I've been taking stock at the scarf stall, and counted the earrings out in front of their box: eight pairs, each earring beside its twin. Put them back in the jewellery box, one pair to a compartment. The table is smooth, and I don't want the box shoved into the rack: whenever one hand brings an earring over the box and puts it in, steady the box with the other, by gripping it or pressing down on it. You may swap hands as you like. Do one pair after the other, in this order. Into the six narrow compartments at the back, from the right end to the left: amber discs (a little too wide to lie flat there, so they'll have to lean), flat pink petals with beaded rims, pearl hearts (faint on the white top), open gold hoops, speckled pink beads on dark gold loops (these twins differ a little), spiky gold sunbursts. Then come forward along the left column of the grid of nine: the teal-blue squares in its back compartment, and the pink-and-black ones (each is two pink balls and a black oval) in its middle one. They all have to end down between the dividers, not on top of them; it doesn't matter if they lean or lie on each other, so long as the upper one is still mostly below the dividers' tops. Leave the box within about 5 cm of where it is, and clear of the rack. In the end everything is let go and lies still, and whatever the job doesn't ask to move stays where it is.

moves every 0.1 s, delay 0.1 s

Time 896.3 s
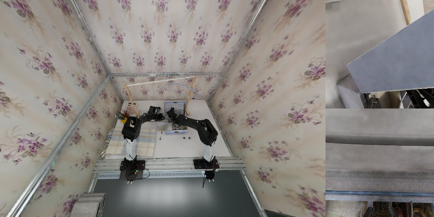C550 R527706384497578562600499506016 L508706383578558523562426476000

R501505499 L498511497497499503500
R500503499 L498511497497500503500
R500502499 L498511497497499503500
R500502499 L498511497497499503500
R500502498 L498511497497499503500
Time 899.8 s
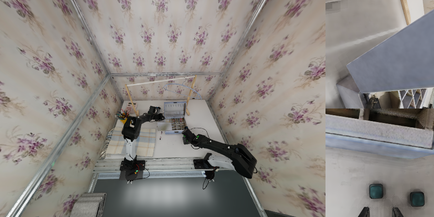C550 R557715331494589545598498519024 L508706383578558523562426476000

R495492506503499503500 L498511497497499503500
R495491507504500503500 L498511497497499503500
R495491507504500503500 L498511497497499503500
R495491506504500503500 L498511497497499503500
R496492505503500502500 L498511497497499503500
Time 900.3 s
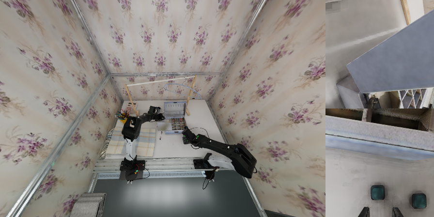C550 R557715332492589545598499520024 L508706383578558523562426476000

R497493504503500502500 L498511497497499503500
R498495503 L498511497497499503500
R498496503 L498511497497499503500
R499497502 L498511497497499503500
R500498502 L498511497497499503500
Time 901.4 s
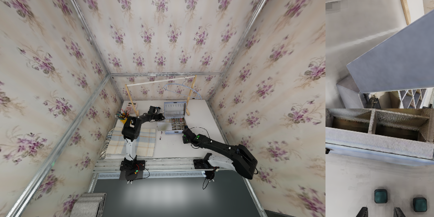C550 R556713334490587548598500520030 L508706383578558523562426476000

R497517509 L498511497497499503500
R496516505 L498511497497499503500
R498516502 L498511497497499503500
R501515498 L498511497497499503500
R503516496 L498511497497499503500
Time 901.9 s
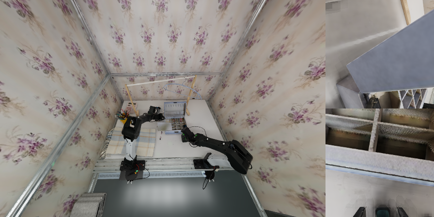C550 R554717337490586549598500520033 L508706383578558523562426476000

R504514495 L498511497497499503500
R504513494497500499500 L498511497497499503500
R505512494497500499500 L498511497497499503500
R505512493496500498500 L498511497497499503500
R506512492496500498500 L498511497497499503500
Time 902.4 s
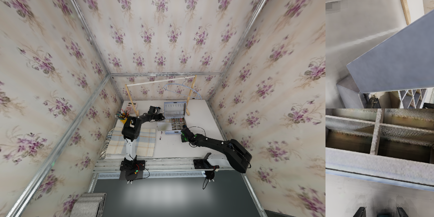C550 R553718338489586550598501520033 L508706383578558523562426476000

R505512492496500498500 L498511497497499503500
R505510493497500499500 L498511497497499503500
R502506495 L498511497497499503500
R500502498 L498511497497499503500
R500501498 L498511497497499503500
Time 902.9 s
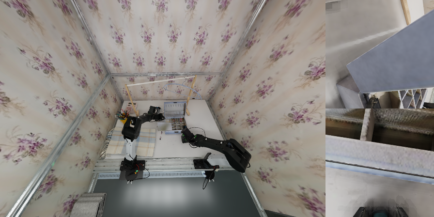C550 R555720337491587548598500520033 L508706383578558523562426476000

R500501498 L498511497497499503500
R500501498 L498511497497499503500
R500501498 L498511497497499503500
R501501498 L498511497497499503500
L498511497497499503500
L498511497497499503500
R501501499 L498511497497499503500
L498511497497499503500
R501501499 L498511497497499503500
L498511497497499503500
L498511497497499503500
L498511497497499503500
L498511497497499503500
R501501499 L498511497497499503500
L498511497497499503500
R501501499499500499478 L498511497497499503500
R501501499499500499478 L498511497497499503500
R501501499500500499488 L498511497497499503500
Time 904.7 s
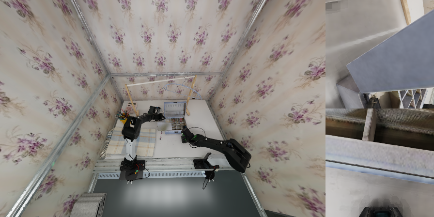C550 R554720337490587548598501520020 L508706383578558523562426476000

R501501499500500499495 L498511497497499503500
R502501499500500499495 L498511497497499503500
R502501499500500499495 L498511497497499503500
R502491499500500499505 L498511497497499503500
R502481499 L498511497497499503500
R500464500500501499500 L498511497497499503500
R496447506501502500500 L498511497497499503500
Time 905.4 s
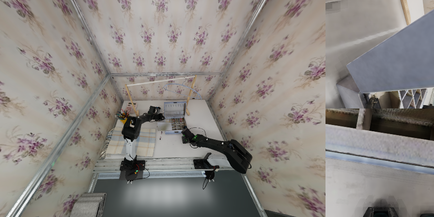C550 R556719335492589545598499520016 L508706383578558523562426476000

R486431517504504502500 L498511497497499503500
R482426521503505502500 L498511497497499503500
R469445534502505501500 L498511497497499503500
R458465545501505499500 L498511497497499503500
R451485550501505498500 L498511497497499503500
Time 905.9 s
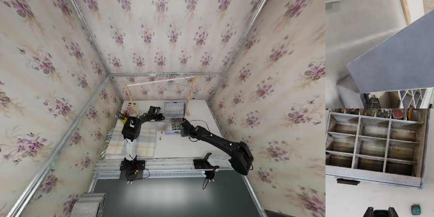C550 R548697343491588547599501516016 L508706383578558523562426476000

R448489552502505499500 L498511497497499503500
R455489550505506502500 L498511497497499503500
R461491549506506503500 L498511497497499503500
R476498539506506503500 L498511497497499503500
R485503534506506502500 L498511497497499503500
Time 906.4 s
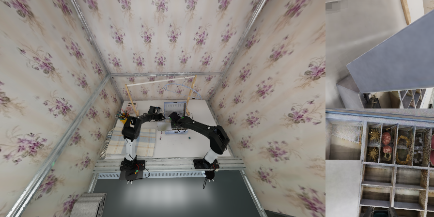C550 R531699360496590543599498512016 L508706383578558523562426476000

R491500525506505502500 L498511497497499503500
R492494524507506503500 L498511497497499503500
R491487522508505504500 L498511497497499503500
R491485521509504505500 L498511497497499503500
R492485519508503504500 L498511497497499503500
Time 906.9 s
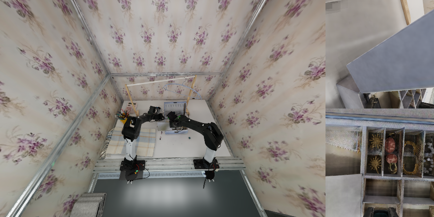C550 R530704363499591542600496509016 L508706383578558523562426476000

R493486518508503504500 L498511497497499503500
R493487517508503504500 L498511497497499503500
R493487517508503504500 L498511497497499503500
R493488515506502503500 L498511497497499503500
R495491511505501502500 L498511497497499503500
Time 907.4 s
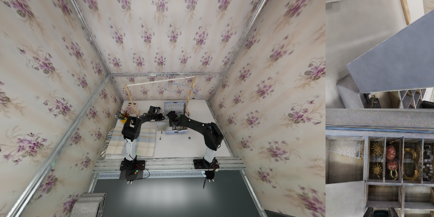C550 R529702365498589545600498507016 L508706383578558523562426476000

R497496505 L498511497497499503500
L498511497497499503500
R501502498 L498511497497499503500
R501503497 L498511497497499503500
R501503497 L498511497497499503500
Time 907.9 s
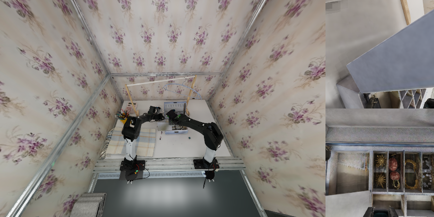C550 R528700368497587549600500506016 L508706383578558523562426476000

R501503497 L498511497497499503500
R501503497 L498511497497499503500
R501503498 L498511497497499503500
R501503498 L498511497497499503500
R500502498 L498511497497499503500
R500501498 L498511497497499503500
L498511497497499503500
L498511497497499503500
L498511497497499503500
R499506500 L498511497497499503500
R499512500 L498511497497499503500
R498516500 L498511497497499503500
R498517501 L498511497497499503500
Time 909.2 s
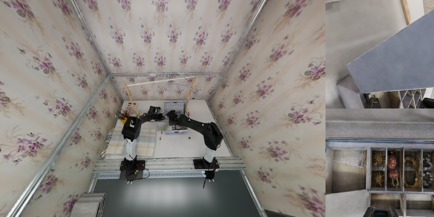C550 R529701367498588548600499506016 L508706383578558523562426476000

R497512503 L498511497497499503500
R496508504 L498511497497499503500
R496503504 L498511497497499503500
R496501503 L498511497497499503500
R497500503 L498511497497499503500
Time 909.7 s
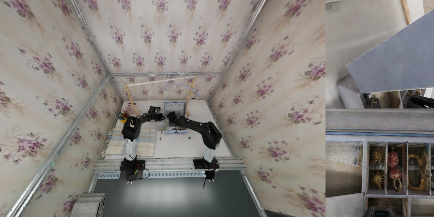C550 R529707367499588548600498506016 L508706383578558523562426476000

R498500502 L498511497497499503500
R498500502 L498511497497499503500
R498500502 L498511497497499503500
R498500502 L498511497497499503500
L498511497497499503500
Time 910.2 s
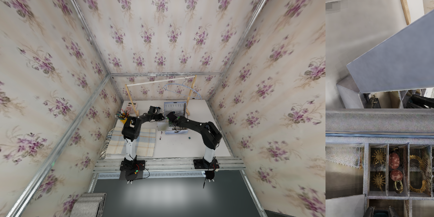C550 R528707368498588548600499506016 L508706383578558523562426476000

L498511497497499503500
L498511497497499503500
L498511497497499503500
L498511497497499503500
L498511497497499503500
L498511497497499503500
L498511497497500503500
L498511497497499503500
L498511497497499503500
L498511497497499503500
L498511497497499503500
R499499500500500501514 L498511497497499503500
R500499500500500501509 L498511497497499503500
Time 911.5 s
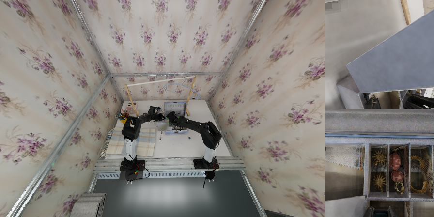C550 R528707368498588548600499506018 L508706383578558523562426476000

L498511497497499503500
R497500500 L498511497497499503500
R497500499 L498511497497499503500
R497500499 L498511497497499503500
R497500499 L498511497497499503500
R499489496 L498511497497499503500
R500479493 L498511497497499503500
R510470483 L498511497497499503500
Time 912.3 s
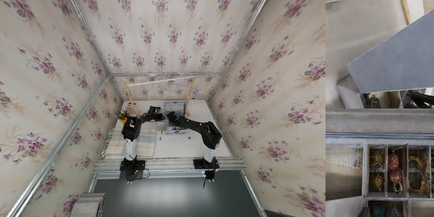C550 R529707368499588548600499506025 L508706383578558523562426476000

R521462473 L498511497497499503500
R542468459500498499500 L498511497497499503500
R560484447499497497500 L498511497497499503500
R573499438497496494500 L498511497497499503500
R576503439497495494500 L498511497497499503500
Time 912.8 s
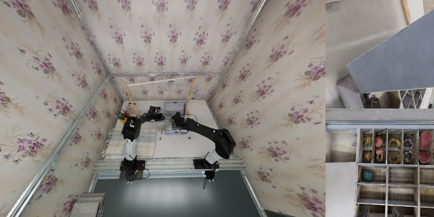C550 R538696355492586550600505508025 L508706383578558523562426476000

R572508444498495494500 L498511497497499503500
R566514447498494494500 L498511497497499503500
R551531458497493494500 L498511497497499503500
R538543468497493493500 L498511497497499503500
R524545479497492494500 L498511497497499503500
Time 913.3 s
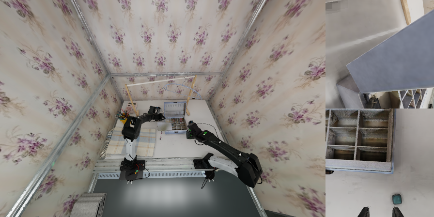C550 R563701336491586550599505510025 L508706383578558523562426476000

R514537488499492495500 L498511497497499503500
R507520498502493498500 L498511497497499503500
R503509502503493499500 L498511497497499503500
R502502502503495499500 L498511497497499503500
R503501500502496498500 L498511497497499503500
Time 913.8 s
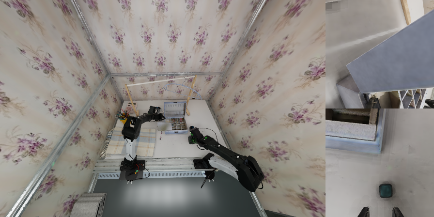C550 R567713331490588546599503517025 L508706383578558523562426476000

R504502498501498497500 L498511497497499503500
R505503497500498496500 L498511497497499503500
R506504496500499496500 L498511497497499503500
R507504497500499496500 L498511497497499503500
R507503497500499497500 L498511497497499503500
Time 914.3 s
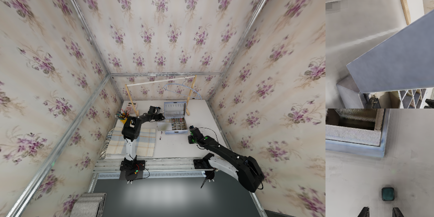C550 R567712332488587547598503519025 L508706383578558523562426476000

R505501499 L498511497497499503500
R504500499 L498511497497499503500
R503501499 L498511497497499503500
R503502499 L498511497497499503500
R502502498 L498511497497499503500
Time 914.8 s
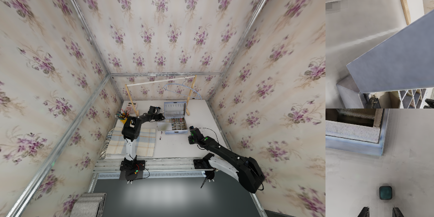C550 R568713332489587548598501520025 L508706383578558523562426476000

R502502498 L498511497497499503500
L498511497497499503500
L498511497497499503500
L498511497497499503500
L498511497497499503500
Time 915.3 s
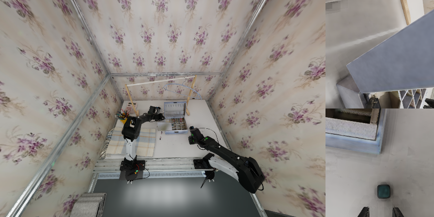C550 R568713331490587548598500520025 L508706383578558523562426476000

R500503506500500500509 L498511497497499503500
R500507512500500500509 L498511497497499503500
R499512515500500500505 L498511497497499503500
R495513516 L498511497497499503500
R493512513502498502500 L498511497497499503500
R492508511503498504500 L498511497497499503500
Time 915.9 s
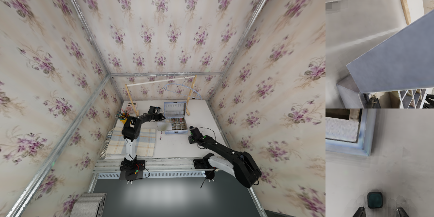C550 R570718333494589545598498518033 L508706383578558523562426476000

R491505510504498504500 L498511497497499503500
R492505507503498504500 L498511497497499503500
R492502506502498503500 L498511497497499503500
R493501505502498503500 L498511497497499503500
R494501503 L498511497497499503500
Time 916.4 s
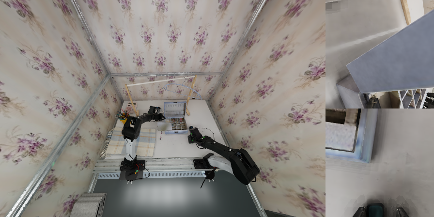C550 R570720335493588547598499518033 L508706383578558523562426476000

R494501502 L498511497497499503500
R495501501 L498511497497499503500
R495501501 L498511497497499503500
R496501501 L498511497497499503500
R497501501 L498511497497499503500
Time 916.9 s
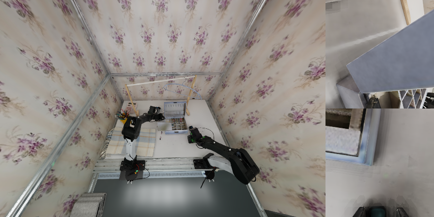C550 R569720336491587548598500519033 L508706383578558523562426476000

R498501500 L498511497497500503500
L498511497497499503500
L498511497497499503500
L498511497497499503500
R500501499499500499478 L498511497497499503500
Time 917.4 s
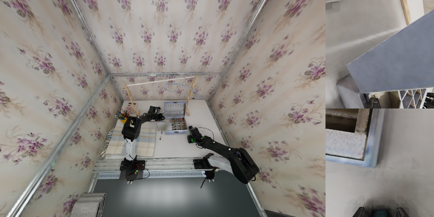C550 R568720336490587548598501520033 L508706383578558523562426476000

R500501499499500499477 L498511497497499503500
R501501499499500499488 L498511497497499503500
R502501499499501499495 L498511497497499503500
R502501498499501499495 L498511497497499503500
R501500498499500499495 L498511497497499503500
R502491499499501499505 L498511497497499503500
R502482499 L498511497497499503500
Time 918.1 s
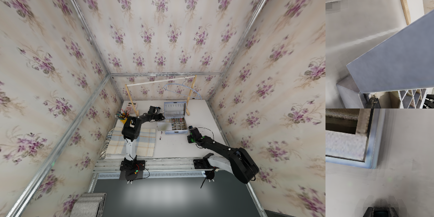C550 R568720336490587548598501520016 L508706383578558523562426476000

R501467500 L498511497497499503500
R499452504502502501500 L498511497497499503500
R493439509503503501500 L498511497497499503500
R491434509502504501500 L498511497497499503500
R475448518500505500500 L498511497497499503500
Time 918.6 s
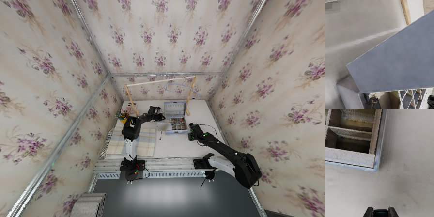C550 R567706338490587548598501519016 L508706383578558523562426476000

R462465527499506499500 L498511497497499503500
R450483536498507499500 L498511497497499503500
R447492541499508499500 L498511497497499503500
R448488544503509502500 L498511497497499503500
R448482546506509503500 L498511497497499503500
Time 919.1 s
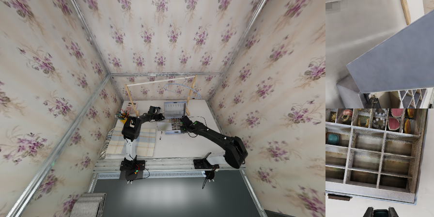C550 R549698349494590542598498518016 L508706383578558523562426476000

R457489543506508503500 L498511497497499503500
R466497539505508502500 L498511497497499503500
R482505530504507502500 L498511497497499503500
R489506527505507502500 L498511497497499503500
R494501520506506503500 L498511497497499503500
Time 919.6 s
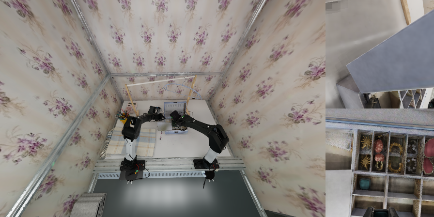C550 R535700363497590543599497512016 L508706383578558523562426476000

R493495519507506504500 L498511497497499503500
R494489516507505504500 L498511497497499503500
R495488515507504504500 L498511497497500503500
R495488513506504503500 L498511497497499503500
R495488513506504503500 L498511497497499503500
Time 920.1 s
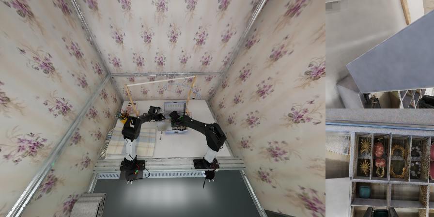C550 R534703364498590543600498509016 L508706383578558523562426476000

R496489513506503503500 L498511497497499503500
R496490511505503503500 L498511497497499503500
R497491510504502502500 L498511497497499503500
R498493507503502502500 L498511497497499503500
R499496505 L498511497497499503500
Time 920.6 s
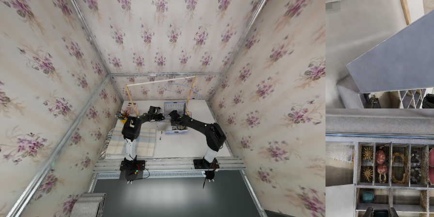C550 R533701367497588547600499507016 L508706383578558523562426476000

L498511497497499503500
L498511497497499503500
L498511497497499503500
L498511497497499503500
R500507500 L498511497497499503500
R501513501 L498511497497499503500
R501517500 L498511497497499503500
R502520498 L498511497497499503500
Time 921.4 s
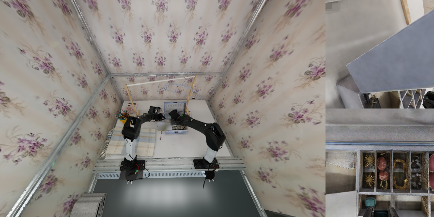C550 R532701368497587548600501505016 L508706383578558523562426476000

R502519496 L498511497497499503500
R502516496 L498511497497499503500
R502511497 L498511497497499503500
R502508496 L498511497497499503500
R502507496 L498511497497499503500
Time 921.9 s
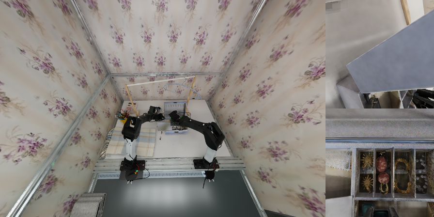C550 R532705369497587549600501505016 L508706383578558523562426476000

R503508495 L498511497497499503500
R503508495 L498511497497499503500
R503508495 L498511497497499503500
R503506495 L498511497497499503500
R501504497 L498511497497499503500
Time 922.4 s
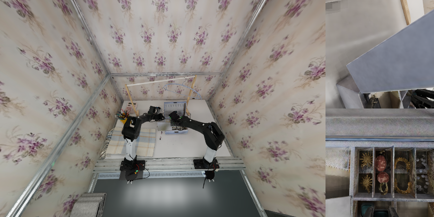C550 R533706368497588548600501505016 L508706383578558523562426476000

R501502498 L498511497497499503500
L498511497497499503500
L498511497497499503500
L498511497497499503500
L498511497497499503500
R499500500500499500514 L498511497497499503500
R499499500500499500509 L498511497497499503500
